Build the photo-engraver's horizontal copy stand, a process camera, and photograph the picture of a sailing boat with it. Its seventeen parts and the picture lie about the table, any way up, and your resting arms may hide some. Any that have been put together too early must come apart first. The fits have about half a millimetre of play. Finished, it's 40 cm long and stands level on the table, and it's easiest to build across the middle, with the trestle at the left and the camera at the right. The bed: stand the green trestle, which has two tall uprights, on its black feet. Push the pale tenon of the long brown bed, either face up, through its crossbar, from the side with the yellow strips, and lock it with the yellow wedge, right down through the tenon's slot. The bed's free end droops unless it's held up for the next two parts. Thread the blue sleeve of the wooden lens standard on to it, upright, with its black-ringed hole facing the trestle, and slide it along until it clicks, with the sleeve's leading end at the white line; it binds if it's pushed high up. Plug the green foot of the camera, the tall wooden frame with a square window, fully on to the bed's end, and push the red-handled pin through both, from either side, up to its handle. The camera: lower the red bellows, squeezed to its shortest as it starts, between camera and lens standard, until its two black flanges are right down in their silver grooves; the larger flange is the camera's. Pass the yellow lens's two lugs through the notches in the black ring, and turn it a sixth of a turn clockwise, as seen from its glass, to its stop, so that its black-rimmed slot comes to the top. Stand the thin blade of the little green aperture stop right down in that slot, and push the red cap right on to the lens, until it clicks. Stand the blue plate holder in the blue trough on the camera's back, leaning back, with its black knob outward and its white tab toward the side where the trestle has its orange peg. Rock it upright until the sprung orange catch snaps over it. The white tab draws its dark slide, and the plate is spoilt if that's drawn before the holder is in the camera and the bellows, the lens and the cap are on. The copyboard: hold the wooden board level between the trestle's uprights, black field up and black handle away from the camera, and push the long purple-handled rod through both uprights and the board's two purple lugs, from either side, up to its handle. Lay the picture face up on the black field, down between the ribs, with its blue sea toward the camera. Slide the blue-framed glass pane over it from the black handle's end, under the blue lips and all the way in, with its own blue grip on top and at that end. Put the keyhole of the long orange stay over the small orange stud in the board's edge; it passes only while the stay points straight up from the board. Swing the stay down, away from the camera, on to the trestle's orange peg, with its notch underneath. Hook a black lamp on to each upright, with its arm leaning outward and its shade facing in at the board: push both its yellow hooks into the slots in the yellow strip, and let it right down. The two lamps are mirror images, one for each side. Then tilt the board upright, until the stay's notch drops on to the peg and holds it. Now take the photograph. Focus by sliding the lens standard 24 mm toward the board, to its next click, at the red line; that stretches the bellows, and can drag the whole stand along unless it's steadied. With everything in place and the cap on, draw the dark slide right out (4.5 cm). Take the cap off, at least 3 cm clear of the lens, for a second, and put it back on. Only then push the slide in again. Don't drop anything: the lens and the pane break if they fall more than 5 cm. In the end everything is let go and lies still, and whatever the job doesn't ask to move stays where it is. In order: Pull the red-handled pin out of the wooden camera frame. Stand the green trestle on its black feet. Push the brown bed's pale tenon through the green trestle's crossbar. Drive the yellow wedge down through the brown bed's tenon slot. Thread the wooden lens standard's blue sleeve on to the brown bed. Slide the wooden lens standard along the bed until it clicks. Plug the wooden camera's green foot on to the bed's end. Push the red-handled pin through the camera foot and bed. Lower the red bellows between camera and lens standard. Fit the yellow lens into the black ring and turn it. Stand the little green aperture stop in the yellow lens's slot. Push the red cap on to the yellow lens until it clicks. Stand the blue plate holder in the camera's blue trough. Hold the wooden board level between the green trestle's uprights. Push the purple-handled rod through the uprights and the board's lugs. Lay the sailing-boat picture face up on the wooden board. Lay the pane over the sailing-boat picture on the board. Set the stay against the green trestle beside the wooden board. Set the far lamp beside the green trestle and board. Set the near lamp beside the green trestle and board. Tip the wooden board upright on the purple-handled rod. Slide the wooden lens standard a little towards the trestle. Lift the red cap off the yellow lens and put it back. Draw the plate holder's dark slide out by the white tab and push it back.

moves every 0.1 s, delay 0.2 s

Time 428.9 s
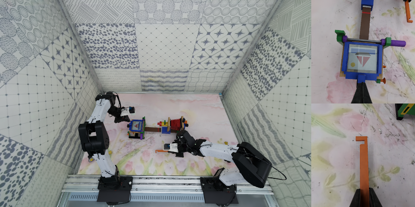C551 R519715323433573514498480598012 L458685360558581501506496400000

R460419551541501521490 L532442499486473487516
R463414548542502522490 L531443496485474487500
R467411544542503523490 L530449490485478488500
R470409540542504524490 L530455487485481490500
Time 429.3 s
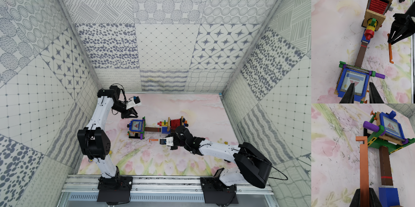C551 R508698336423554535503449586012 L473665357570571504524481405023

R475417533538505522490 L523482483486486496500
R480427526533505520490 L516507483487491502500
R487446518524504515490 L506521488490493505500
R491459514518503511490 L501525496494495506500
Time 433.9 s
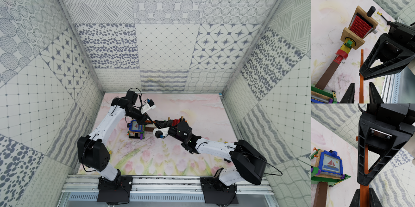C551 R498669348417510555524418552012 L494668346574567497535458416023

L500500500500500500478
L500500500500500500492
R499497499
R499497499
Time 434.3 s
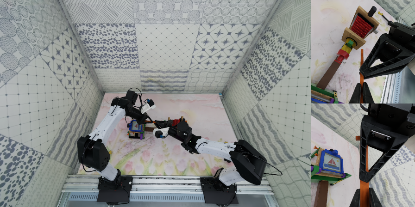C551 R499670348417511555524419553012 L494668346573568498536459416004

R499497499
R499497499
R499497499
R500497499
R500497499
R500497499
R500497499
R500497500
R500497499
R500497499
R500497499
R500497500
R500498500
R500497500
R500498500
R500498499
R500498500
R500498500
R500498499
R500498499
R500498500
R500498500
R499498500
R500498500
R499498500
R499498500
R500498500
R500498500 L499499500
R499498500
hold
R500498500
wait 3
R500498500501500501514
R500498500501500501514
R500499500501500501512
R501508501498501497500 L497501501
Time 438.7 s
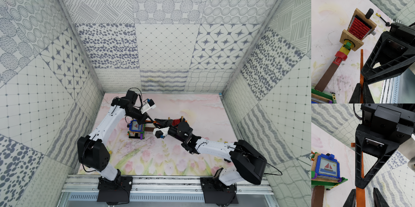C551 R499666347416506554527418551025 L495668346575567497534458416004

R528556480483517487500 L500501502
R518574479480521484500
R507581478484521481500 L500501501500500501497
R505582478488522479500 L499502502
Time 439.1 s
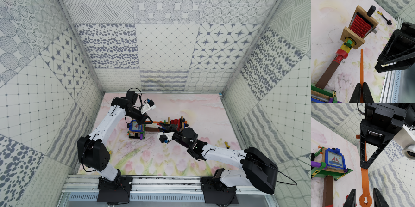C551 R504672339422514560529422555025 L494668346573568497535458416004

R489571479499516479500 L493509499503501508497
R474557478507511481500 L487515496505502515497
R468542481511505486500 L476522490508505526497
R466525485513502491500 L468526483510507534497
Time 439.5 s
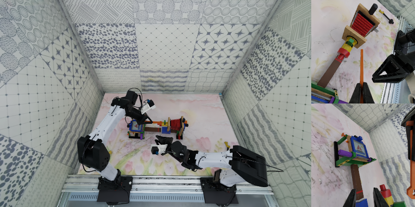C551 R497694328432531566520421558025 L493670346570572499537462415004

R476514491511501494500 L457523478513510541497
R484514493508501494500 L448520476514512545497
R495513497505502494500 L441514478514513547497
R501512501503502494500 L438511481514513548497
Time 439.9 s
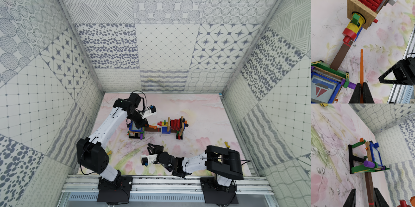C551 R486700322432528567515415550025 L485676341542591504538487408004

R504511503502502494500 L438507487515514547497
R505511503502502493500 L440503492516514547497
R505512503502502493500 L449508499517514545497
R505513503501502493500 L458513504519513543497
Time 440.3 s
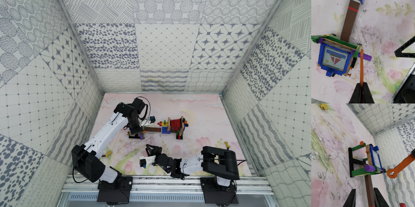C551 R485700321431526568516414549025 L470679337502599516523515404004

R504512502501501494500 L470525506516512535497
R503510501500501495500 L480531508515510528497
R502507501500501496500 L488527508510506517497
R502505500 L493522505505503509497
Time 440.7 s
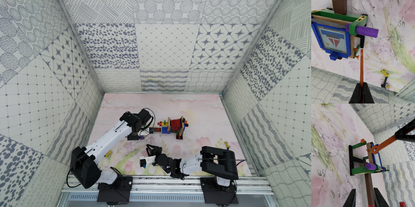C551 R486702322433528569513413547025 L461688335470591529498530405004

R501503500 L495510506504501504497
L496505504503500503497
L496503502502500503497
L496502501501500503497
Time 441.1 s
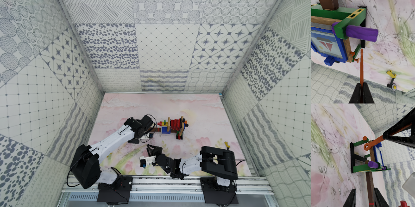C551 R486703322435529570511413547025 L460693336466588534493534406004

L495502500501500503497
L495502499500499503497
L495502499
L497500499
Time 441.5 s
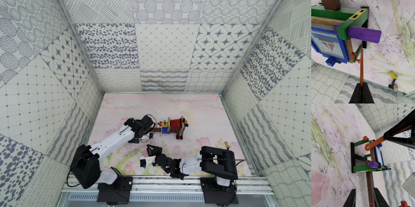C551 R486703322435529570511413547025 L460693336466587535493534406004

L498501499
L499501499
L499501499
L499501498
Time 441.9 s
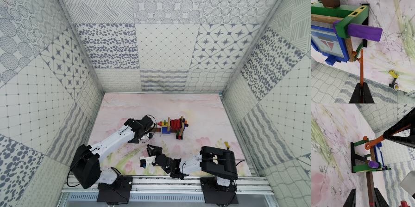C551 R486703322435530570511413547025 L460693336465587535492535407004

L499501498
hold
hold
hold
hold
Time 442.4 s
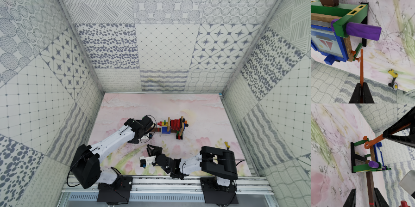C551 R486703322435530570511413547025 L459693336464587535493535406004

L502500502
L503500503
L503500505
L503498506
L503496507
L503495507
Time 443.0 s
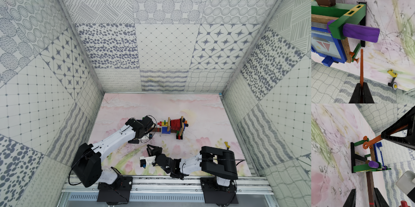C551 R486703322435530570511413547025 L459694336463587533492533406004

L503494507502501498497
L503494507502501498497
L503494507502501498497
L503495506502501498497
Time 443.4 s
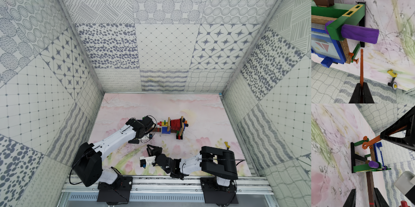C551 R486703322435530570511413547025 L459694336463587533492532406004

L503496504
L502498502
hold
hold
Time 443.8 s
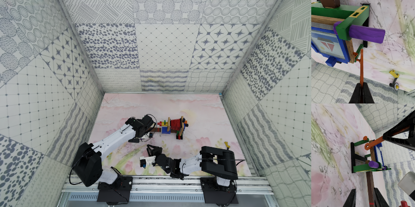C551 R486703322435530570511413547025 L460693337464587534492534406004

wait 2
L500499500501498501497
L499499501501497502497
L499499502501498502497
L499501502
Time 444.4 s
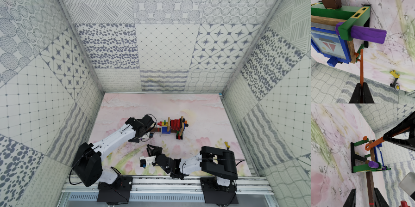C551 R486703322435529570511413547025 L460693338464587535493535407004

L498501502
L498501503
L498500502
L498500502
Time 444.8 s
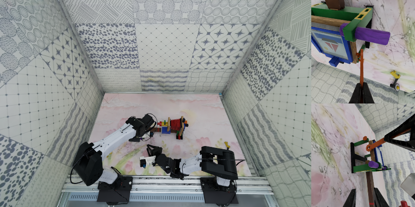C551 R486703322435529570511413547025 L461693338464587535493535406004

L498499502
L498499502
L498498502
L498498501
L498497501498500502497
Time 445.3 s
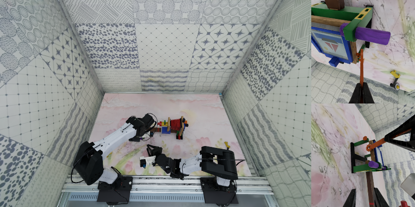C551 R486703322435529570511413547025 L461693339463586534493534406004

L498498500497500501497
L498498500493500501497
L498499500490501501497
L499499500488501501497
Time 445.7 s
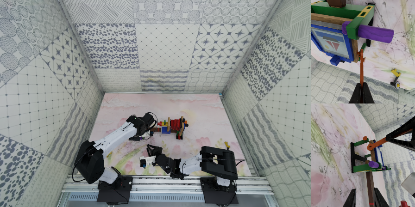C551 R486703322435529570511413547025 L460692339462587533493533406004

L499500500488501501497
L499500500488502501497
L499500500488502501497
L499500501490501501497
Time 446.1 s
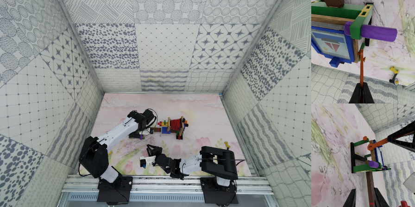C551 R486703322435529570511413547025 L460691342462589524494523403004

L500500502492501501497
L500500500495501501497
L500500498496501500497
L499500496497501500497
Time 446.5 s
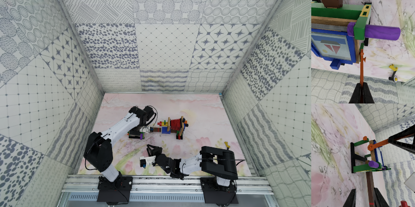C551 R486703322435529570511413547025 L460691344461590518494517402004

L499500496
L500501496
L500501496
L499500496
L499500497
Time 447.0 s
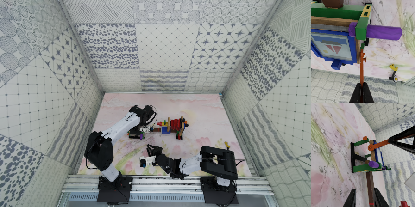C551 R486703322435529570511413547025 L461691344461591518493516402004

L499501497
L499501497
L499501498
hold
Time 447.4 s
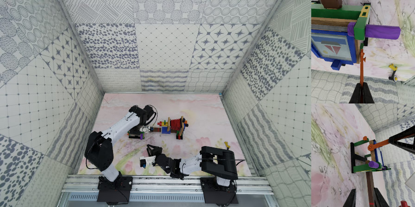C551 R486703322435529570511413547025 L461691343462591517493515401004

hold
hold
hold
hold
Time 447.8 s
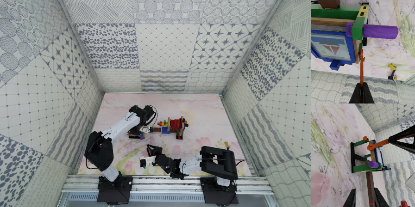C551 R486703322435529570511413547025 L460691343461591516493514401004

L499500500497500501497
L499500500494501501497
L500499502492501501497
L500498503492501500497
L500498503492501500497
L500498503492501500497
